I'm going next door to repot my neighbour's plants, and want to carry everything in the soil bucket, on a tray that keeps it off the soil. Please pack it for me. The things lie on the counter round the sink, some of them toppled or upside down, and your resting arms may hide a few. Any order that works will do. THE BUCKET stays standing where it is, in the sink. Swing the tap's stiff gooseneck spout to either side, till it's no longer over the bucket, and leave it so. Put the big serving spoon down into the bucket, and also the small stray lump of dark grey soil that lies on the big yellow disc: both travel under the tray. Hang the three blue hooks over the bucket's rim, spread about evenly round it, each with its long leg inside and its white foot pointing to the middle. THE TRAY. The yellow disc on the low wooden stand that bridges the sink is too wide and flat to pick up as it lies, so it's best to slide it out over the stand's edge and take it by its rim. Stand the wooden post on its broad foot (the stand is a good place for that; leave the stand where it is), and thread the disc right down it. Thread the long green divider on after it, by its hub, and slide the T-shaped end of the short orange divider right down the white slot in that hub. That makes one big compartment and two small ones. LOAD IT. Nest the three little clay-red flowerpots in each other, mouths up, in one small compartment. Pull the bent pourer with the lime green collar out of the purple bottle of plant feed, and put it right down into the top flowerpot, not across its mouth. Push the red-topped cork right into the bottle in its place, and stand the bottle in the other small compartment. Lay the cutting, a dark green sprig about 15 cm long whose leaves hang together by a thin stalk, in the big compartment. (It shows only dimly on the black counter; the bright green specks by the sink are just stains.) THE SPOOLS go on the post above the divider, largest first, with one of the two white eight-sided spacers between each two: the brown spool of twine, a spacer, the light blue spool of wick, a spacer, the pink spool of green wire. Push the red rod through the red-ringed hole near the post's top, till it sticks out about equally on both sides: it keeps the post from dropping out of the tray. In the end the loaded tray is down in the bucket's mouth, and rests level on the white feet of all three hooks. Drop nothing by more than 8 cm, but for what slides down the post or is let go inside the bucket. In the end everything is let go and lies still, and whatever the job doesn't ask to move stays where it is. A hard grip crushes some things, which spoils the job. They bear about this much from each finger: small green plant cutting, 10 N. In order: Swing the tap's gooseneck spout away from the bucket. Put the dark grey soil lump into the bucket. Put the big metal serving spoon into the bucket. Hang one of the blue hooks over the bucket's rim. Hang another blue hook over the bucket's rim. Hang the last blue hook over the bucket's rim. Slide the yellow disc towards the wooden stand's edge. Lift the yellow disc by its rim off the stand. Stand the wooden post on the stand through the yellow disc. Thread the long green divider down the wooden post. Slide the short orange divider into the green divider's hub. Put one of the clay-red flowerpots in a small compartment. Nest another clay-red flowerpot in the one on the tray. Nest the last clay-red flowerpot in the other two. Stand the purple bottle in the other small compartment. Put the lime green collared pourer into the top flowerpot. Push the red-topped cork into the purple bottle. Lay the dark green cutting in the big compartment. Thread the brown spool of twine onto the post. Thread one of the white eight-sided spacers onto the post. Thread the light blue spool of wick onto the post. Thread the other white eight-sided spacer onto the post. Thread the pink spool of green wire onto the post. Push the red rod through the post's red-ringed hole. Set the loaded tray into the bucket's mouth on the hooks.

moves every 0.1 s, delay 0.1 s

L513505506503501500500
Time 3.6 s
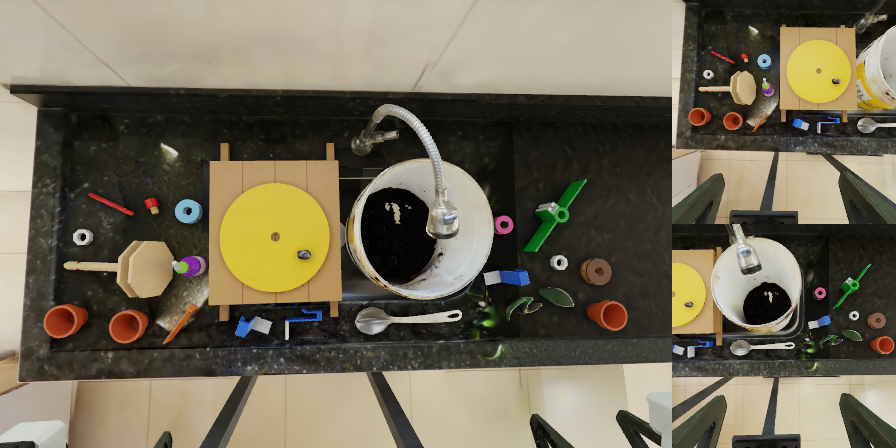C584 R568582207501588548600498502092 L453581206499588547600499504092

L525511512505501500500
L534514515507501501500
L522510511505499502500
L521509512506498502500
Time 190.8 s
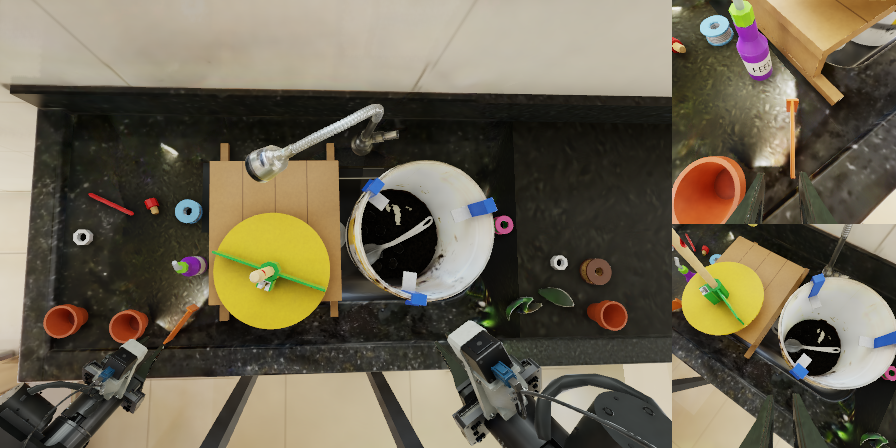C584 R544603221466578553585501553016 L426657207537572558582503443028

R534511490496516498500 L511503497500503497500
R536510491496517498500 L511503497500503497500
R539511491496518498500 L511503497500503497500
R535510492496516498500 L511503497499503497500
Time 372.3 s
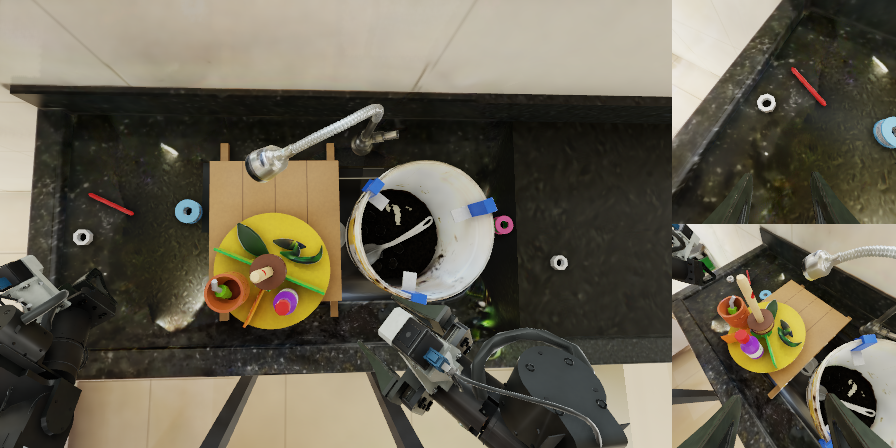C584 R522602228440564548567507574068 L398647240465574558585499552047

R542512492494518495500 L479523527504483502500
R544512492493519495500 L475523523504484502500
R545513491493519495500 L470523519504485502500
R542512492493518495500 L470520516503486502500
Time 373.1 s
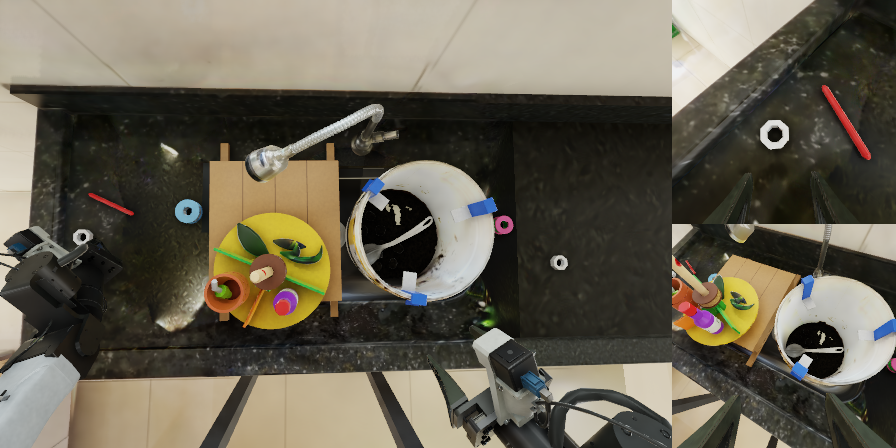C584 R548604219465573559590507544068 L388662251454572552574499567047

R544513489493518495500 L490501502500497502500
R541512489493517495500 L491500501500497502500
R541511488493517495500 L491500501501498502500
R540511489493516495500 L491500501
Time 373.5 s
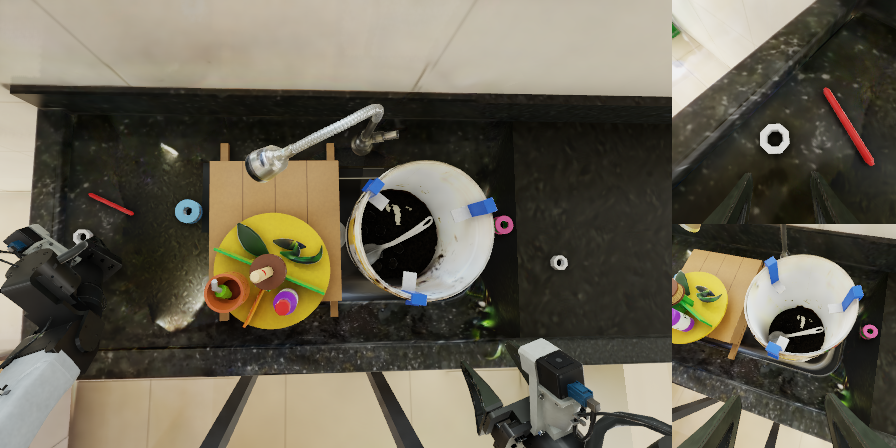C584 R560606215478576561596506527068 L388662251454572552574499567047

R538511489493515496500 L492500501
R529511492493512496500 L494501500
R524510493494510497500 L496499501
R522508494495509497500 L497499501
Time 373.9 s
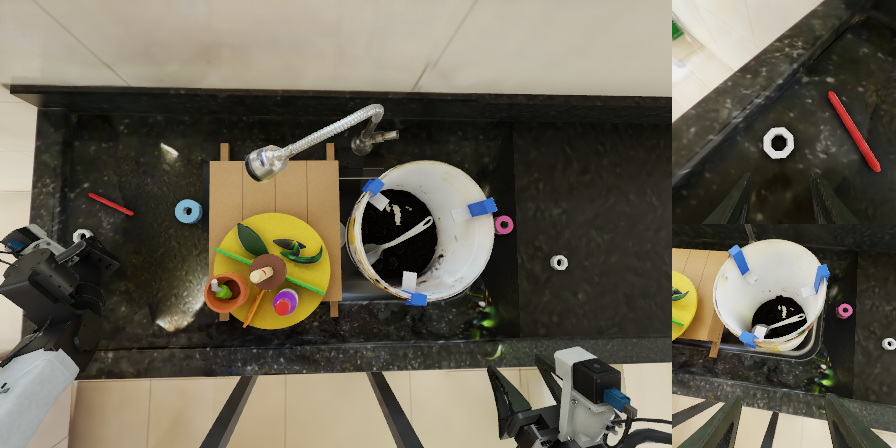C584 R568607213488579560599504515068 L386663251453571552573499568047

R522507494496509497500 L498499501
R519507495496507497500
R516507495496506497500
R515508496495506498500
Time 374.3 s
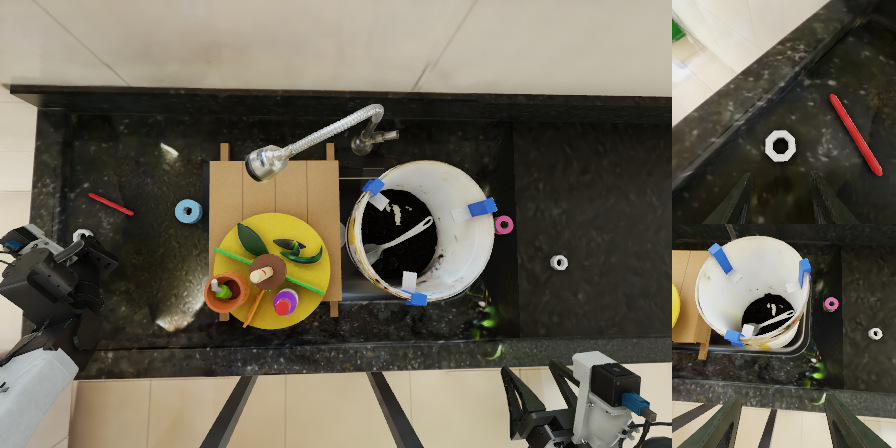C584 R573607211494579560600502508068 L386662252452571552573499569047

R515508496495506498500
R515508496495506498500
R513507496496505498500
R511507497496504499500
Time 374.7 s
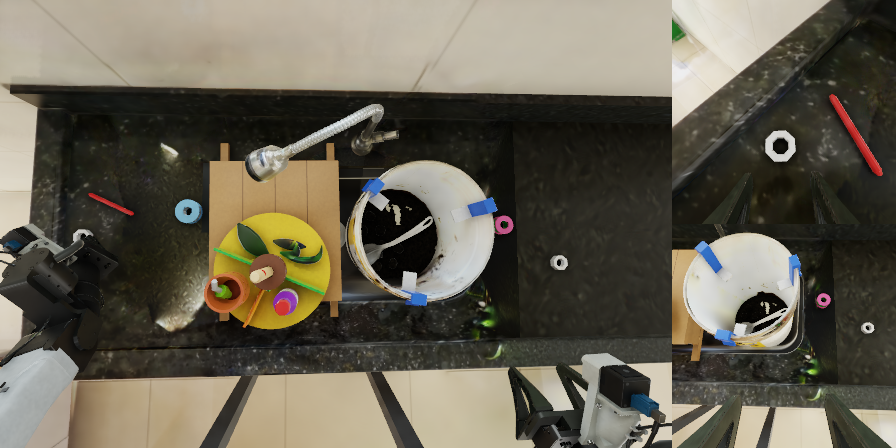C584 R576607211497580560600501504068 L386662252452571552573499569047

R508507498496503499500
R506507498496502499500
R506506498496502499500
R506506498496502499500
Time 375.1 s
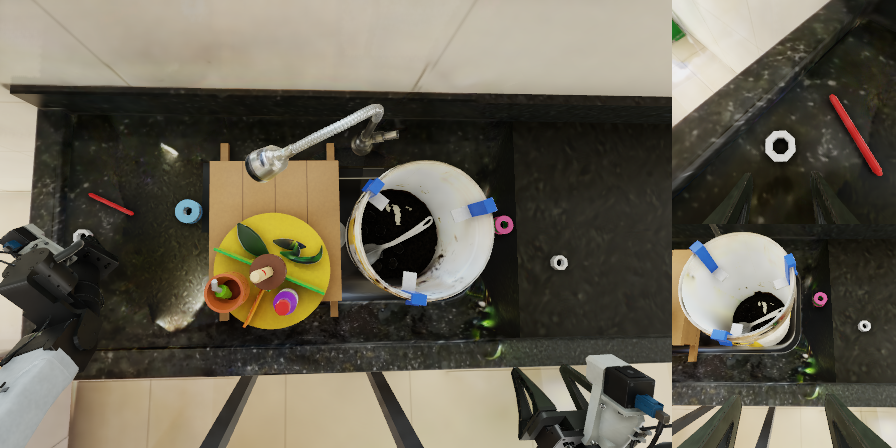C584 R576608210498581559600501503068 L386662252452571552573499569047

R505505500497502499500
R504504501
R502502501
hold
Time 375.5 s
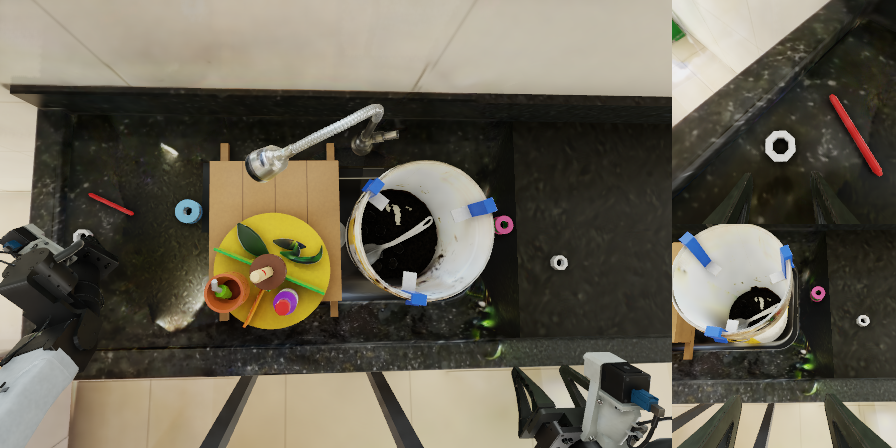C584 R578609210499582557600500501068 L386662252452571552573499569047

hold
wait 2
L495506504
L491510507499499500500
L492511506
